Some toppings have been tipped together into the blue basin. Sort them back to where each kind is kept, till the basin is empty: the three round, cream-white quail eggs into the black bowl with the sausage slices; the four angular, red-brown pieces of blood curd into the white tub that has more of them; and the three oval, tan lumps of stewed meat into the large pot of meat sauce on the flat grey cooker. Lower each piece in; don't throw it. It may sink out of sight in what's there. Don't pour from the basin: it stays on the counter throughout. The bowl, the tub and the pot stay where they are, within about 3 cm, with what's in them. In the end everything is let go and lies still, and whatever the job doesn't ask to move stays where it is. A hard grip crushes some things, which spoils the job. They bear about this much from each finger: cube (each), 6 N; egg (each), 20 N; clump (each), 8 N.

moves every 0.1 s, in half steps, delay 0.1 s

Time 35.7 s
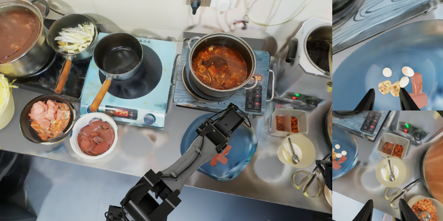C571 R613693279489584553598500520041 L545732309522592532582500443038

R482500498503492508500
R486500497503494506500
R490500499500496504500
R494502499
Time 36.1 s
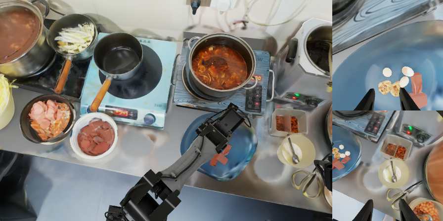C571 R612693279486583554597501523041 L545732309522592532582500443038

R496504498
R500504500
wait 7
L500526504
L503550510
L505572512498502502500
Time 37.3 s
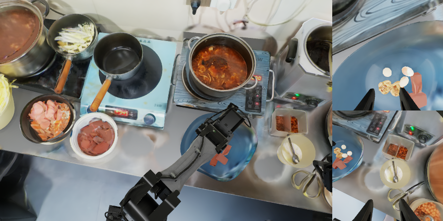C571 R611693279485583554597502524041 L545732308523592532582500443038

L510584517
L512590519
L510588517
L507574515
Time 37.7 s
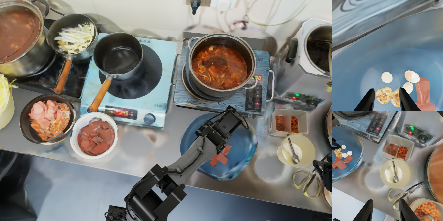C571 R611693279485583554597503524041 L546740309522592532582500443038

L507562515
L505550514500502500495
L503542510500502500495
L499536508498502502495
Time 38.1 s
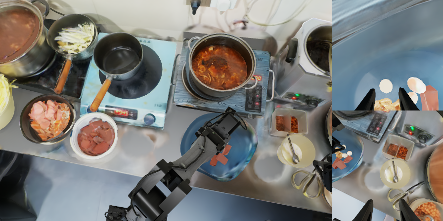C571 R611693279485583554597503524041 L547745310523592532582500443035

L497536506498502502495
L497536506496502502495
L496536504496502502495
L498532500496502502495
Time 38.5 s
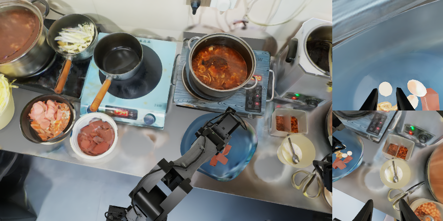C571 R611693279485583554597503524041 L547746310523592533582500443028

L498520500496500502495
L498508502498500500495
L500500504500500500495
L500498504500500498495
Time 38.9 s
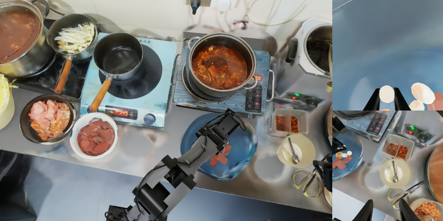C571 R611693279485583554597503524041 L547750310522592531581501442021

L500498504500500500495
L500498502500498500495
L500498500500500500495
L500480498500500500508
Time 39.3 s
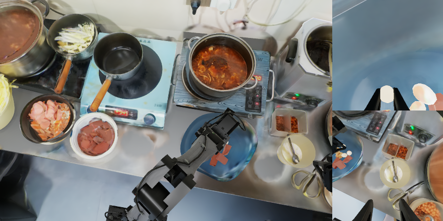C571 R611693279485583554597503524041 L547750311522592532582501442019

L500462496
L497432494
L495404490
L493376489
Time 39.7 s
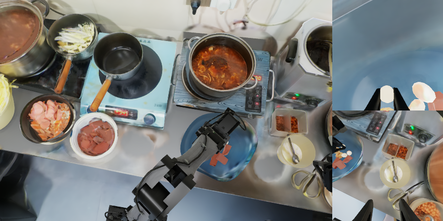C571 R611693279485583554597503524041 L546748310521593531582501442019

L491358485
L491390485
L486432483
L484468479
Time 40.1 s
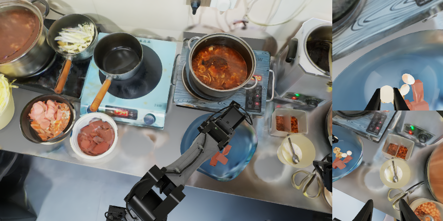C571 R611693279485583554597503524041 L548733311523591533582500442019

L484478479
L491474485
L493474489
L495472492
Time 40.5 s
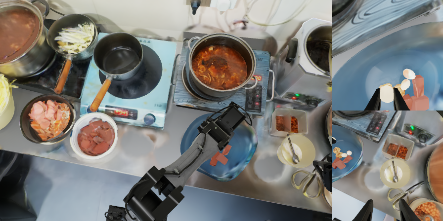C571 R611693279485583554597503524041 L546733310521593531582501442019

L500474496
L504480500
L504490502
hold
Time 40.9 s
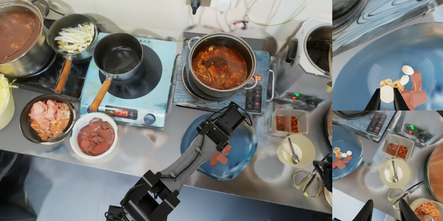C571 R611693279485583554597503524041 L545729309522592532582501442019

hold
hold
L472478499500496500500
L442452499500492500500
L419446493498490500500
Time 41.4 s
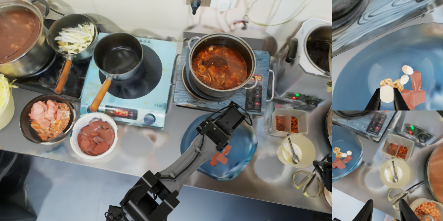C571 R611693279485583554597503524041 L544728309521592532582501443019

L405454491498488500500
L406476480492490505500
L429506474489494507500
L427520470487494507500
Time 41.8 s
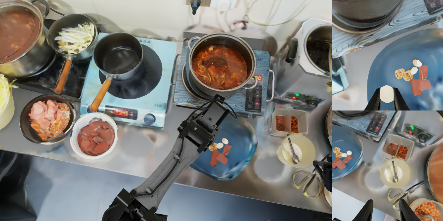C571 R611693279485583554597503524041 L531716310521590537586500450019

L421522469487494507500
L407518466488490505500
L429512474492494503500
L431512472490494503500
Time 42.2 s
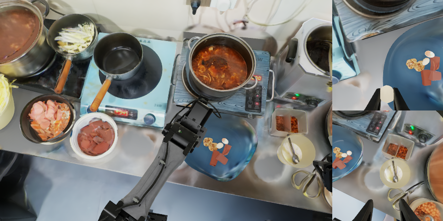C571 R611693279485583554597503524041 L519715308517592536589501455019

L429516472490496503500
L413518470488492505500
L433518472488496503500
L435516472490496503500
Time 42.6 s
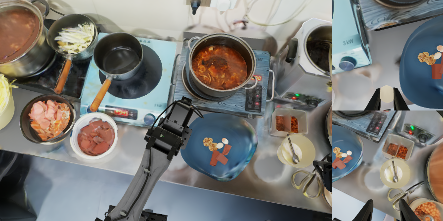C571 R611693279485583554597503524041 L507713306515592537592501461019

L431518470488496503500
L415520466488492503500
L437518472488496501500
L439518469488498501500
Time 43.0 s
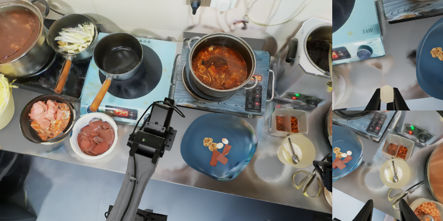C571 R611693279485583554597503524041 L495712304511592537594502467019

L437520470488498499500
L421518469488494499500
L441518471488498499500
L446518475488500499500
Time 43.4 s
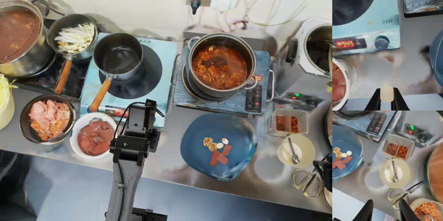C571 R611693279485583554597503524041 L482711302508593537596502473019

L442516479488500499500
L424512483490496497500
L447510487492500497500
L447504497494502497500
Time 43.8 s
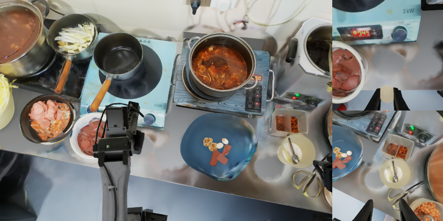C571 R611693279485583554597502524041 L470711299505594534598502479019

L444500507494502497500
L427500513491496495500
L447510511491498495500
L451512512491500493500
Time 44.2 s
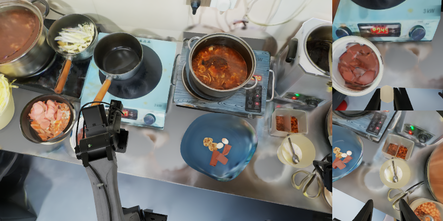C571 R611693279485583554597502524041 L459709300502594534599503484019

L447510517491500493500
L428506527491496493500
L448512521491498493500
L452514520491498493500
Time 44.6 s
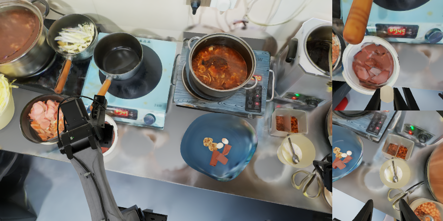C571 R611693279485583554597502524041 L448707304501594533599503489019

L446514523493496493500
L428510531493494493500
L446516525493496491500
L448516523491496491500
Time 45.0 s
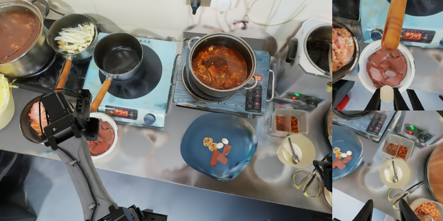C571 R611693279485583554597502524041 L438706307499595532600504493019

L446516525491494491500
L430514530493492491500
L446520521493494489500
L447524519491494489500
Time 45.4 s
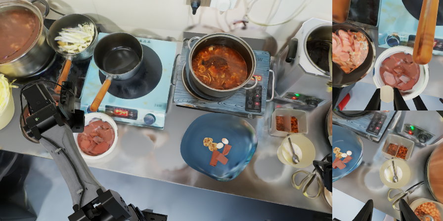C571 R611693279485583554597502524041 L426704313496595532600505499019

L446522521491494487500
L430522528491492489500
L447528519491492489500
L449542517489492487500
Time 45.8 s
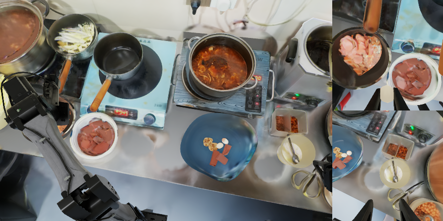C571 R611693279485583554597502524041 L414702317494595532600505504019

L447550517489492485500
L430556524489488487500
L447558515489490487500
L465578507489490487500
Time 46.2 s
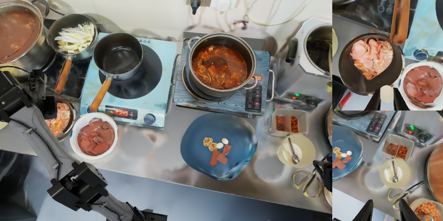C571 R611693279485583554597502524041 L404704322493595531600504508019

L474594504489490487500
L466612507489486489500
L466608507491486489500
L470618507491486491500
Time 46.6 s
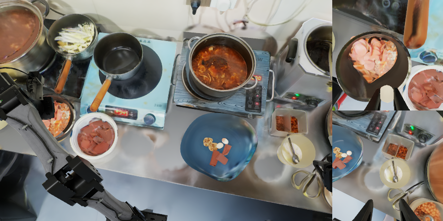C571 R611693279485583554597502524041 L401711322495596527599502511019

L476616506493486495500
L482616506494486497500
L482606506496486498500
L481578508498488500500
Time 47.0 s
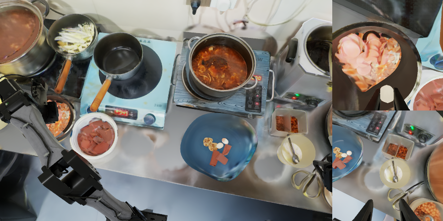C571 R611693279485583554597502524041 L400723322498597524599499515019

L483570508498490500500
L485566507498492500500
L490572501496494498500
L492572499494494499500
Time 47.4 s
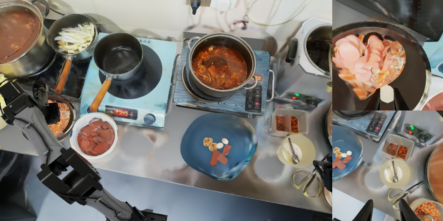C571 R611693279485583554597502524041 L399728323496596526598500518019

L492568499494496499500
L492566499494496499500
L494568499494496497500
L496570496494496497500
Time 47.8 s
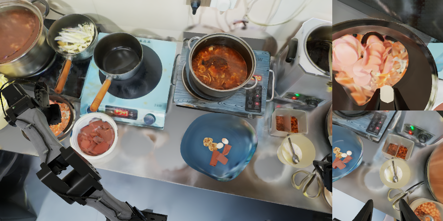C571 R611693279485583554597502524041 L398731323495596527598500518019

L497568494491496495500
L497564494491496495500
L497558494491496495500
L497556494491496495500
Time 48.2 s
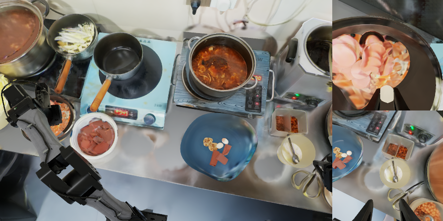C571 R611693279485583554597502524041 L398732323494596527598501518019

L499558494491496495500
L499556494491496495500
L499550492491496495500
L499530494496496496500
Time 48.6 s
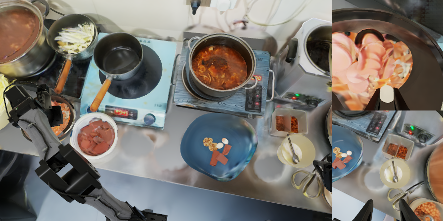C571 R611693279485583554597502524041 L398737323496597525598499519019

L498508498
L498496500
L498494500
L500496500
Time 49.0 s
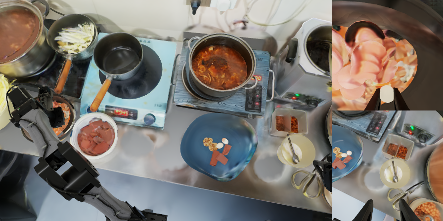C571 R611693279485583554597502524041 L398740323496597523598499520019

L500496498
L500496498
L500496498
L500496498
L500496498
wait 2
L500496500500502500514
L500496500500502500512
L500496500500502502506
